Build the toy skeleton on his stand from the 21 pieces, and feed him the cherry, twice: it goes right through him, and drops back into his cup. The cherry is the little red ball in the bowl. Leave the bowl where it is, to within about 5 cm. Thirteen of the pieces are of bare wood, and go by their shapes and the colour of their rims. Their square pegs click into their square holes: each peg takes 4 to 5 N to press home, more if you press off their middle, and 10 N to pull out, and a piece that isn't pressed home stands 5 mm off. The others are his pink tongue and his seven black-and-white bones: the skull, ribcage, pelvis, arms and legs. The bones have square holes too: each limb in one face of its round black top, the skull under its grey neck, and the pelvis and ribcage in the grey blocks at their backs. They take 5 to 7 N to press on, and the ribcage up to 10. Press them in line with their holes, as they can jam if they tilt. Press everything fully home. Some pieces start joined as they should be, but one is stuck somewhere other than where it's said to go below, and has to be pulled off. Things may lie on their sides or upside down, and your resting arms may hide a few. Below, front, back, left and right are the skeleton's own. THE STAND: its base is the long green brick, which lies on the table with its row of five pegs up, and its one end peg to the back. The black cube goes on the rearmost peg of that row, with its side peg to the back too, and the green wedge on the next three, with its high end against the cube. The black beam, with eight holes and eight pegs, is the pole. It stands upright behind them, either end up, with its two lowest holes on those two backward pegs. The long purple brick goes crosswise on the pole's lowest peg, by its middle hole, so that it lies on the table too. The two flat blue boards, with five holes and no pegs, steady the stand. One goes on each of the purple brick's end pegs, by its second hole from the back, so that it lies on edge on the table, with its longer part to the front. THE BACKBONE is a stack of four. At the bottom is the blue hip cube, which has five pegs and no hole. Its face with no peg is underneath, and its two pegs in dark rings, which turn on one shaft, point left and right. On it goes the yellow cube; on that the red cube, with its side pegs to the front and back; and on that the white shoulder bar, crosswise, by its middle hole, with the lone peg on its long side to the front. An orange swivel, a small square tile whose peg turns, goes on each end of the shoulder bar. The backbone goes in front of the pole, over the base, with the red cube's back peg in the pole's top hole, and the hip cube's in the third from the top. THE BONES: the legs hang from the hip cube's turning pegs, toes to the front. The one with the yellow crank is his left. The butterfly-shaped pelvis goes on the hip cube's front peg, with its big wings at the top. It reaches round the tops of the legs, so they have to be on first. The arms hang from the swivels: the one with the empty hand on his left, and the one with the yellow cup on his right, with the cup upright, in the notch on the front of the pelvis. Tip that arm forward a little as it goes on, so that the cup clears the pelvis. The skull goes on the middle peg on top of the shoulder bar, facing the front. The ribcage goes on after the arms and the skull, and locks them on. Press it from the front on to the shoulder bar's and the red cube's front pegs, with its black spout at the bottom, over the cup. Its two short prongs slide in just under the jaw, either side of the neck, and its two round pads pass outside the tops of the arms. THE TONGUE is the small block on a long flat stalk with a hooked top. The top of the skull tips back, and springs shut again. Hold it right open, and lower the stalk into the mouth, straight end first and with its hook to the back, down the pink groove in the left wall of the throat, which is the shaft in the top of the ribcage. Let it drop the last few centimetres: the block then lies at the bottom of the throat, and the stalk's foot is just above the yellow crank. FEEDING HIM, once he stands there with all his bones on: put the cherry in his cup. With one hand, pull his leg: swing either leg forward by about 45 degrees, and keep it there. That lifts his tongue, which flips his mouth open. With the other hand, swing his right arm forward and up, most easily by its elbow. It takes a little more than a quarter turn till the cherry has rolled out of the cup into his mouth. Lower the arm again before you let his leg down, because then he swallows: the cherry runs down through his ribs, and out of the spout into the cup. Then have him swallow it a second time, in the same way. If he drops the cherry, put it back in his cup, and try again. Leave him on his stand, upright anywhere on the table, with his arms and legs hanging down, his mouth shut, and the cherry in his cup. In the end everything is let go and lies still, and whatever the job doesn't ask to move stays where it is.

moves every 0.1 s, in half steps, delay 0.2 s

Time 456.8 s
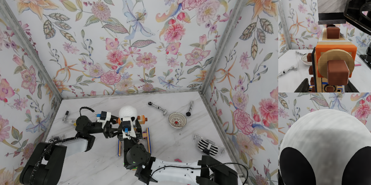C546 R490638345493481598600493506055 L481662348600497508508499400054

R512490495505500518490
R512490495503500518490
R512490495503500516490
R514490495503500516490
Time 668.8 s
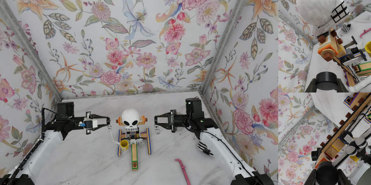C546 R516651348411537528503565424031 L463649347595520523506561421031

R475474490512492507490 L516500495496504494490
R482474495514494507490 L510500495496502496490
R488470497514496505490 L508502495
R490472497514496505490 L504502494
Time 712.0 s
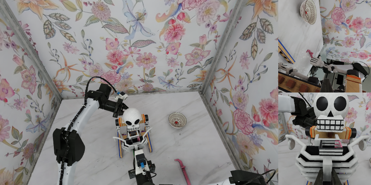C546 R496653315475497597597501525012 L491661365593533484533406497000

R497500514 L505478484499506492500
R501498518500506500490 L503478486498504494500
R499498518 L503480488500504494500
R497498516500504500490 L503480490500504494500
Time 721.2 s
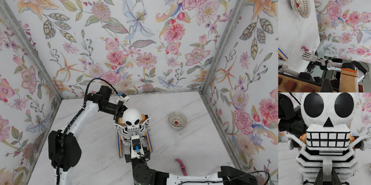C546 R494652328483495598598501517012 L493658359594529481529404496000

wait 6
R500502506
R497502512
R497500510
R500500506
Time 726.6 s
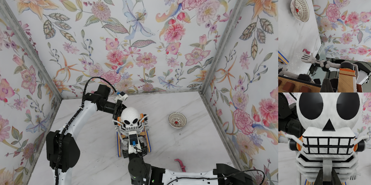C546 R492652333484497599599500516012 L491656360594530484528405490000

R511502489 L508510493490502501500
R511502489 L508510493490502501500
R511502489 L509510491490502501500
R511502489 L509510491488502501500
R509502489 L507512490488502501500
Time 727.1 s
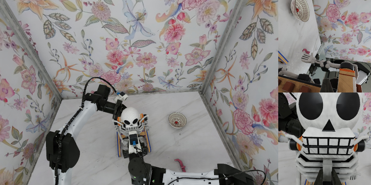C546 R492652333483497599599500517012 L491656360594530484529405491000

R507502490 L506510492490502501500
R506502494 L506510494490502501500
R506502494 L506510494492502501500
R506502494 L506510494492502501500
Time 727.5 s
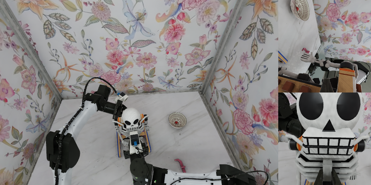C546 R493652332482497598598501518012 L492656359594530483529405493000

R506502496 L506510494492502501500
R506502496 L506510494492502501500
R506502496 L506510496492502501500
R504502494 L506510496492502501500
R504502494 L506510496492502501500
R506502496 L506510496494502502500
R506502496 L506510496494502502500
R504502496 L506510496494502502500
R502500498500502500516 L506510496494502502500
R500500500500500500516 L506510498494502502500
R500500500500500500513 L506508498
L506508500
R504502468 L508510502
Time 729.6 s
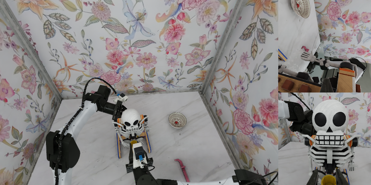C546 R495644314470496595595506530026 L492656359594530482530405495000

R503488450499468480500 L489494553520492507532
R495494460500460472500 L488492561529486516532
R488498473500454464500 L498482568541480521520
R485496485500452462500 L506478572547476523500
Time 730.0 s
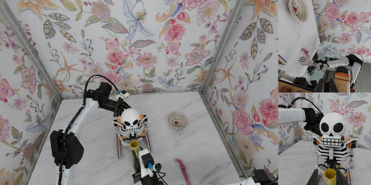C546 R498639307456498590590501544026 L493652363593533485531406487031

R483504509499454456500 L518470571551474523500
R486514529497456450500 L532452568557474520500
R497524544493462449500 L536438560559476514500
R505530548489464453500 L535434554560476510500
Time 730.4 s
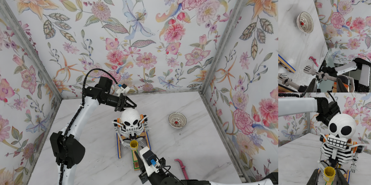C546 R500638312442508581580488559026 L498649368590543498541413472031

R505530540488468461500 L523432550554476507500
R514524537486472469500 L519418545556476503500
R522518535485478477500 L520408539556478499500
R531512542485484481500 L522402535558478498500
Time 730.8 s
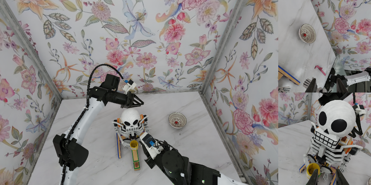C546 R505643322440524576573478565026 L505647369588548507547420462031

R520504527491484487500 L514412535550480497500
R522500525491486491500 L514412533550480495500
R530500530490490493500 L516414533550478495500
R545496543490498495500 L522406529554478495500
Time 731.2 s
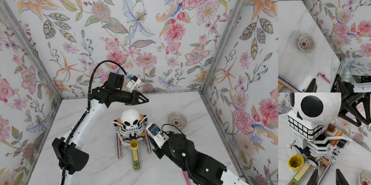C546 R512647329441534573570478568026 L510640369587547516549428451031

R530492532494496498500 L516414527548480495500
R528494526494496498500 L516412525550480495500
R538494528494498500500 L516408525552478495500
R556492538494504500500 L521398519557476494500
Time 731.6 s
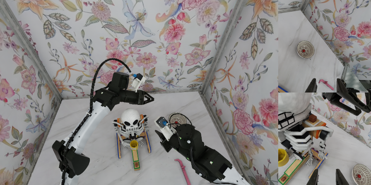C546 R523649336446540574573480565026 L517636367585547525552437442031

R538488528 L511400521553478491500
R537488522498500502500 L515400515555478491500
R545488523498502502500 L519408513555476493500
R564488530496508502500 L527416510554474497500
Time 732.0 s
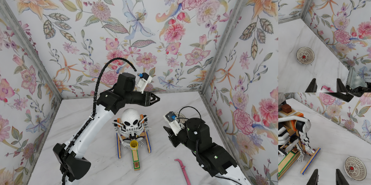C546 R532649341450543575577483561026 L523631363584544532553445435031

R545486523 L519424517546476495500
R543486519500504502500 L523442511544478499500
R549488515500506504500 L523454509542478501500
R567490518500512504500 L530464504542478503500
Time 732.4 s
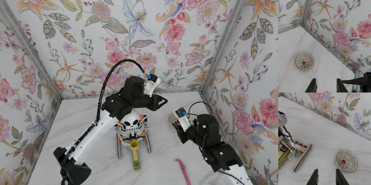C546 R543650345457545579583485554026 L531629358582543538556457429031

R549488515500508502500 L519460511538480498500
R548488509502506502500 L519466509534484500500
R554488507502508502500 L515474513532484500500
R574488509502514502500 L519486511530486502500
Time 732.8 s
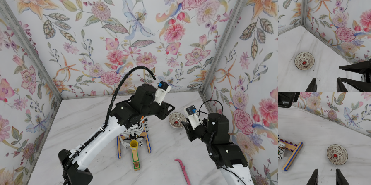C546 R555651347465545582588487545026 L539635351578548541559468426031

R552488505502510502500 L513486519526486500500
R550488499502508502500 L517490515524490501500
R556490495502512500500 L519502513522492501500
R574490495504518500500 L523522511520492507500
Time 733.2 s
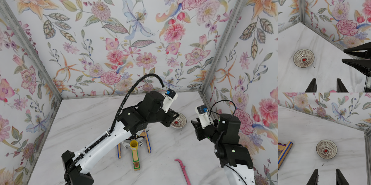C546 R567651347474545585593489534026 L542640347575551542560476423031

R552490495504512500500 L519524517518492505500
R538492494502508500500 L519526517516494505500
R534498494502506500500 L521546517513496509500
R543500491500508500500 L525558514513498513500
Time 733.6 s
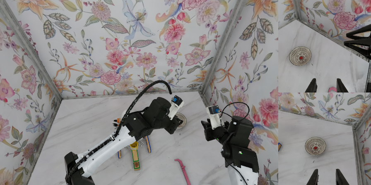C546 R580650346486544589597489520026 L546646341573556539557483419031

R532500494 L521548521513494509500
R514502497500500502500 L521558515511496511500
R504502498500498502500 L517564513509498513500
R506502498 L519572509509500515500
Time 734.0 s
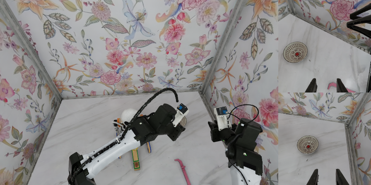C546 R586650344492544589598489514026 L549654337571561536554487417031

R506502498500498500500 L515558515509498511500
R506504500500498500500 L513564511509500513500
R506504500500500500500 L511566509509500513500
R510506499 L514576503509504515500
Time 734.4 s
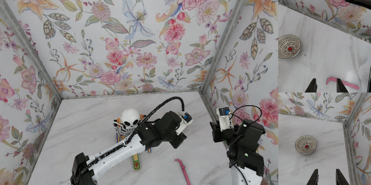C546 R588650343494544590599489512026 L551664332567568530549490413031

R508506499 L513564509509500513500
R502508502 L512568507509502513500
R496508504 L508570504507504512500
R494508504498494502500 L506578498507506514500
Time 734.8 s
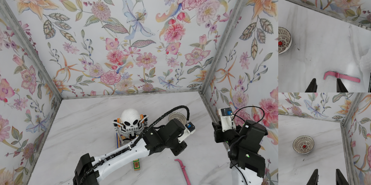C546 R590649343497543590599488509026 L552674326563574525543494410031

R494508504 L508564506507504510500
R494508504 L506568502507506512500
R494508504 L504572498507508512500
R494508504 L502576494505510514500
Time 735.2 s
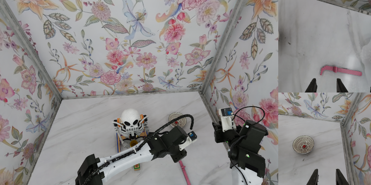C546 R590649343496543590599488510026 L552684320557580520536497407031

R494508504 L502570498505506512500
R496508504 L504562502505506510500
R498506502 L501552508505504508500
R500506502 L501546512506502506500
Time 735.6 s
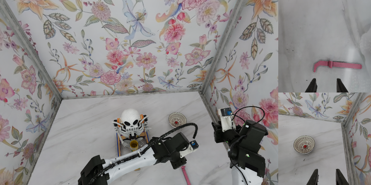C546 R589650343495543590599489511026 L552692315552584514529498404031

R500506502 L501542514506500504500
R500506502 L499540516506498504500
R500504502 L501538518506498502500
R500504502 L503536520506498502500
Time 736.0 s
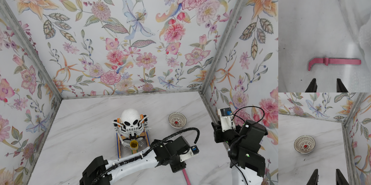C546 R589650343494543590599489512026 L551696312550586511525498403031

R500504502 L503534522508498502500
L503534520508496502500
L503534520506496502500
L503530522506496500500
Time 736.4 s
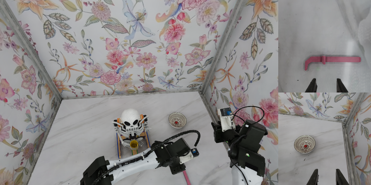C546 R589650343494544590599489512026 L550698311548587509523498403031

L502526526508494500500
L502522530508494500500
L504518530508492499500
L506518532508492499500
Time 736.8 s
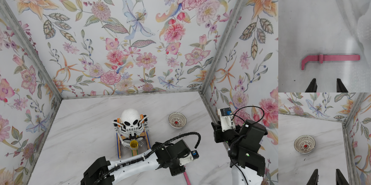C546 R589650343494544590599489512026 L550700309547588508521497402031

L506516532508492499500
L506516532508492499500
L506516532508492499500
L506516532508492497500
L506514532508492497500
L508512531508492497500
L508510529508492497500
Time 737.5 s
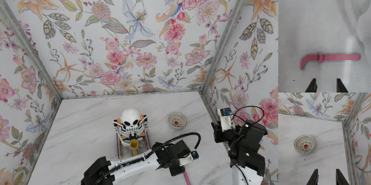C546 R589650343494544590599489512026 L550701309547588508521497402031

L508508529508492497500
L508508531508492497500
L508506531508492495500
L508506531508492495500
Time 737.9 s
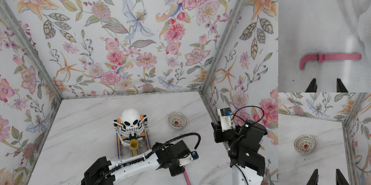C546 R589650343494544590599489512026 L550702309546588508521497402031

L508506531508492495500
L508506531508492497500
L508506529508492497500
L509506523508494497500
L509502521506494496500
L509502523506494496500
L507502522506494496500
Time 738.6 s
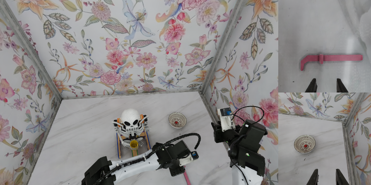C546 R589650343494544590599489512026 L550702310547588508521498402031

L507502520506496496500
L507500520506496496500
L509500521506496496500
L509500519506494496500
L509500519506494496500
L507500520506494494500
L507500520506496494500
L507506518506496496500
L505508514506498498500
L505508514506498498500
L505508516506498498500
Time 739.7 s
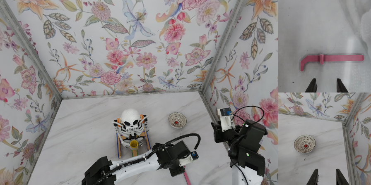C546 R589650343494544590599489512026 L550703310546588508521498402031

L505508516506498498500
L505508516506496498500
L505508516506496498500
L505506518504496498500
L505506518504496498500
L505506518504496498500
L505504518506496498500
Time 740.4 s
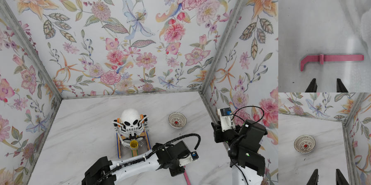C546 R589650343494544590599489512026 L550703310546588508521498402031

L505502518506496496500
L505500514506496496500
L505500514504498496500
L505500512
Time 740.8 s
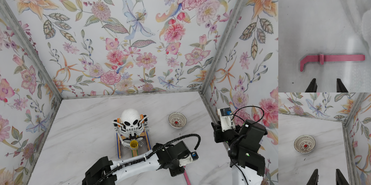C546 R589650343494544590599489512026 L550704310546588509521499402031

L505500512
L505500512
L505500512504496498500
L505500512504496498500
L505500512504498498500
L505500512
L505500512
L505498512504498496500
L505498512504496496500
L515512515506496498500
L523524517508496499500
L525526520508496499500
L529520524508496497500
L531504522508496493500
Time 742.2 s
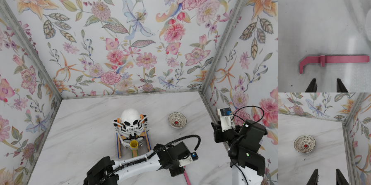C546 R589650343494544590599489512026 L550710311543590509521499402031

L535494520509498491500
L531494518507498490500
L527494518507498490500
L525498516506496492500
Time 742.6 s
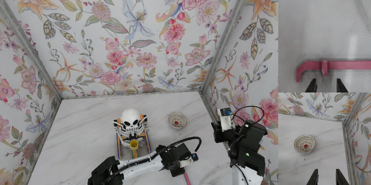C546 R589650343494544590599489512026 L552712312543590510522500402031

L525498516506496492500
L527500516506498492500
L523494515506498492500
L521488515506498492500
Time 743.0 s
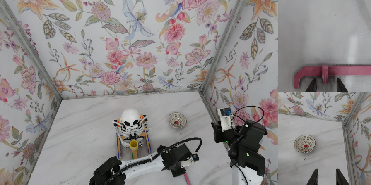C546 R589650343494544590599489512026 L554715312543590510521500402031

L519482515507496490500
L519482515507496490500
L517482515506496492500
L515484513504496492500
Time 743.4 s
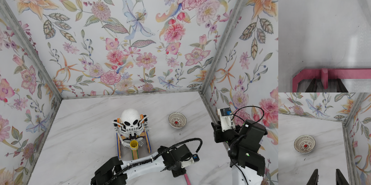C546 R589650343494544590599489512026 L554715312544589510521500402031

L515484513504498494500
L515484513504498494500
L515484513504498492500
L511488511504496494500
L509490511504496494500
